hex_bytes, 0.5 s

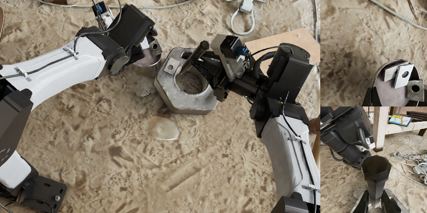R 160 659 319, -79 27 55, 55 -5 83, 20. L 5 786 390, 12 87 48, 88 -31 35, 4. Camera 851, 12 95 30, 99 -12 0

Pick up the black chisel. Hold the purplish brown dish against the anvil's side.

7FF7F97FD80380980BFFF80D8008007FA7FE7FBFFF
